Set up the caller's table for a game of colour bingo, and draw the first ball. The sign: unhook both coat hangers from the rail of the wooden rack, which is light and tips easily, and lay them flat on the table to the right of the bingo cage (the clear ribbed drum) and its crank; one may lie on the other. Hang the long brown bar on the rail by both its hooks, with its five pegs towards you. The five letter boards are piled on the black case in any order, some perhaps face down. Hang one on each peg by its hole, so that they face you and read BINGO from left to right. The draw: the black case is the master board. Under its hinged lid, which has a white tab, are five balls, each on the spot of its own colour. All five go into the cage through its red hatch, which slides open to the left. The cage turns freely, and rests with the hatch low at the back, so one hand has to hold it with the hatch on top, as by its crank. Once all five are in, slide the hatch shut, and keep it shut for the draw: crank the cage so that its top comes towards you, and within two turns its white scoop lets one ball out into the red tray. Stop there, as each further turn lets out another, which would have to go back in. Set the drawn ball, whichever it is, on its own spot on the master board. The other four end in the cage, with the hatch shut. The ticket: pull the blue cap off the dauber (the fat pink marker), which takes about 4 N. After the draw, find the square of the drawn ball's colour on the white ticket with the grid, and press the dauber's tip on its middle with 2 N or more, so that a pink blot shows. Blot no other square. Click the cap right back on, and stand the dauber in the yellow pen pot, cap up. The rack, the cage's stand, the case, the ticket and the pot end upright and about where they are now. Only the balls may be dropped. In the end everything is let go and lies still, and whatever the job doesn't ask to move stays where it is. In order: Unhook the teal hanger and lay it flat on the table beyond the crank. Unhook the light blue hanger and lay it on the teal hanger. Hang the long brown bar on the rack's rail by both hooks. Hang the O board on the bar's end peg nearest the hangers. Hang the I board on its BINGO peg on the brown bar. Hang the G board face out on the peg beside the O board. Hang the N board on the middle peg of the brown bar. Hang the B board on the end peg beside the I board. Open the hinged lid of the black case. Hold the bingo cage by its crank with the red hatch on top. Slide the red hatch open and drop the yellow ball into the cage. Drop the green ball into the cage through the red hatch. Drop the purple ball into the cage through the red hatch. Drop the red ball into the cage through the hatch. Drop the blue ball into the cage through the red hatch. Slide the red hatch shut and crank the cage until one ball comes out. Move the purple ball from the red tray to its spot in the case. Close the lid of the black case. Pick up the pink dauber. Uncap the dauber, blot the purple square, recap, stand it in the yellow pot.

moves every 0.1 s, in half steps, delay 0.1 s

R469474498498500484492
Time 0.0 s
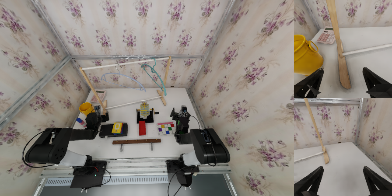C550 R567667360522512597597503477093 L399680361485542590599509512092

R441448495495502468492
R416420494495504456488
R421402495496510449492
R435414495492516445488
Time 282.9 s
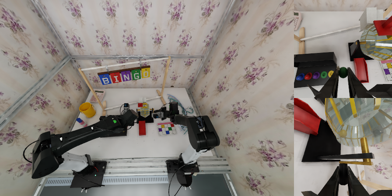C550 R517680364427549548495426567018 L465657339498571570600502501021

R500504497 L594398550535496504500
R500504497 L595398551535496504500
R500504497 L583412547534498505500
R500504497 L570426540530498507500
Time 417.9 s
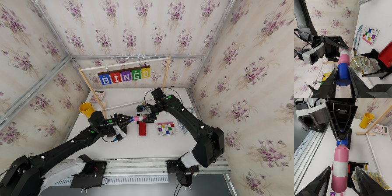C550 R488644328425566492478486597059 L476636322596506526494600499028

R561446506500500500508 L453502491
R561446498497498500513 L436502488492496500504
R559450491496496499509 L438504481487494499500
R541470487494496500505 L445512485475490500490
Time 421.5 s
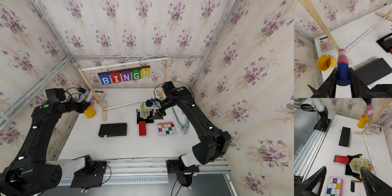C550 R501633330425566493479486597079 L395633351514569571592518464028

L436500508472450489490
L436502505472448489504
L438502504472448489500
L438502504473448490490
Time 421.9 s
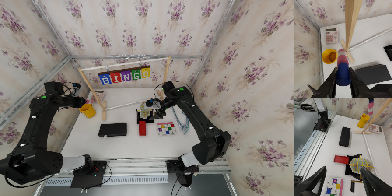C550 R501633330425566493479486597079 L386633355502577564599509486028

L436502502472448492490
L438504501470448491504
L439506499470448491500
L445516497469452489490
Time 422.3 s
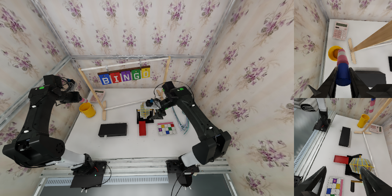C550 R501633330425566493479486597079 L376632359491583555599504510028

L453524491469458492490
L467526485473470493504
L480530480474480495500
L490526479479488496490
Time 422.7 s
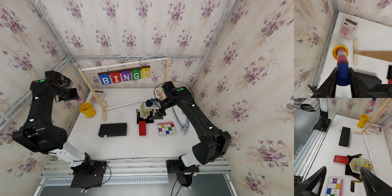C550 R501633330425566493479486597079 L369634362486590542595501531028

L491524483482494496490
L493524485483496497490
L493524487484496499504
L493522487484498499500
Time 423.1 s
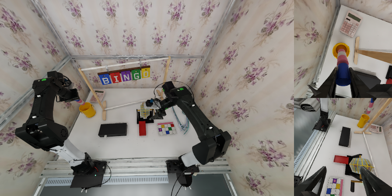C550 R501633330425566493479486597079 L368637361486592537594500534028

L493522490484498499490
L494516489487498499490
L494512486489498500490
L496508485490500502504
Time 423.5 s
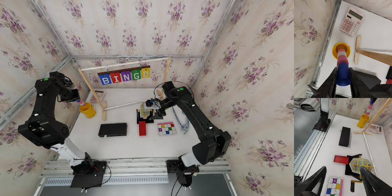C550 R501633330425566493479486597079 L368640362487593533594500535028

L496506485490500502500
L496506485490500502490
L496506485490500502490
L497506486493500502504
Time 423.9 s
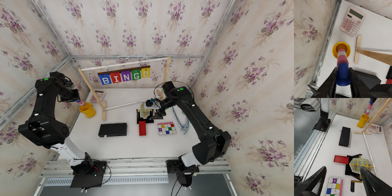C550 R501633330425566493479486597079 L367640362487594533594501535028

L497504489
L498502493497500500490
L499502496
L500500497500502500504
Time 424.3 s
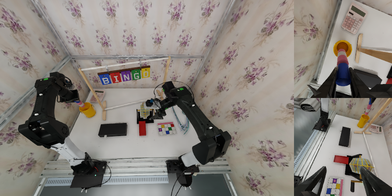C550 R501633330425566493479486597079 L367641360487595530593502536028

hold
L501500501500502500490
hold
L499520513496500499504
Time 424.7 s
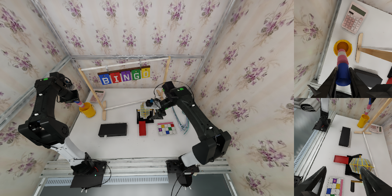C550 R501633330425566493479486597079 L367641360487595529593502535028

L496540524493498496500
L495568528486498495490
L493584527480498492490
L497558520486498495504
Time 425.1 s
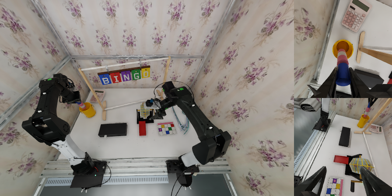C550 R501633330425566493479486597079 L366648362489597523594502535028

L497556517489498495500
L497554517489498495490
L497568520486498495490
L496584521482498493504
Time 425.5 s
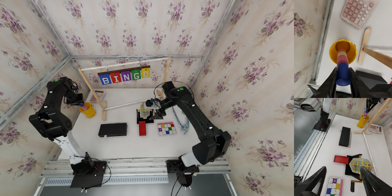C550 R501633330425566493479486597079 L365658364492599515594502535028

L499572516484498493500
L500550511490498496490
L500530508494498497490
L500524508496498499504
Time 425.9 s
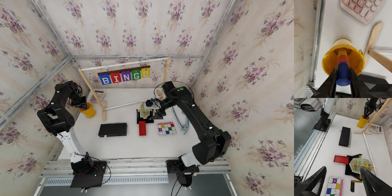C550 R501633330425566493479486597079 L365670365496600505594502535028

L503520506
L503514503496498499490
L504506501
L504504501499498499504
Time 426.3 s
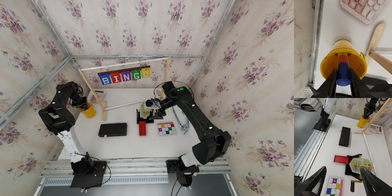C550 R501633330425566493479486597079 L364672366496600504594502535028

L504504501499498499516
L504504501499498499515
L503504500499498499511
L504506499
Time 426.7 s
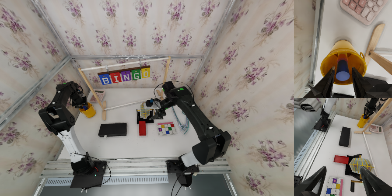C550 R501633330425566493479486597079 L364672367496600505594502535041

L503506497
L503506497
L503488497
L501468499
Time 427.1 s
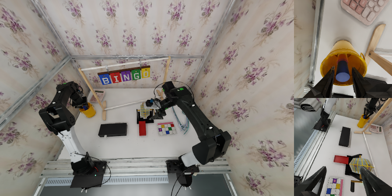C550 R501633330425566493479486597079 L364673367496600504593502536042

L503450497501502501500
L504442493503502500500
L510434479510502504521
L511422472518500507521
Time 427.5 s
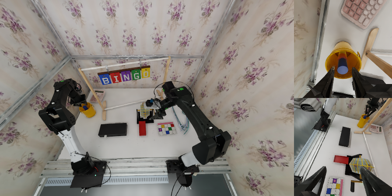C550 R501633330425566493479486597079 L364666368495600507593502536047

L514402469528500511528
L510380473538500515518
L504406487533500512510
L500444497520502508500
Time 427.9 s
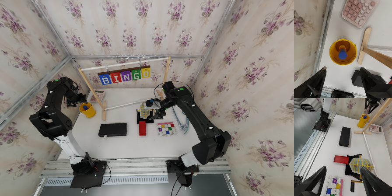C550 R501633330425566493479486597079 L366655363491598517593502536079

L499482504510502504500
hold
hold
hold
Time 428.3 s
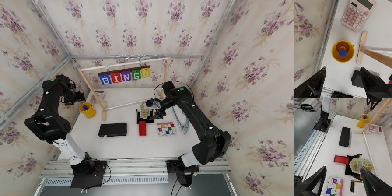C550 R501633330425566493479486597079 L366650363489597522593502537080

L501494499
L501492499
L501488499
L501486499
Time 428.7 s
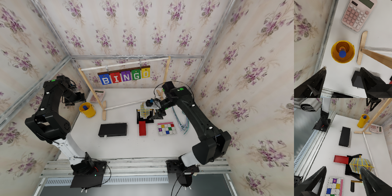C550 R501633330425566493479486597079 L366652363489597522593502536080

L501486499
L501490499
L500496500
hold
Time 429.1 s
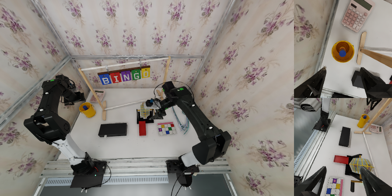C550 R501633330425566493479486597079 L366650363489597524593502536080

hold
hold
hold
hold
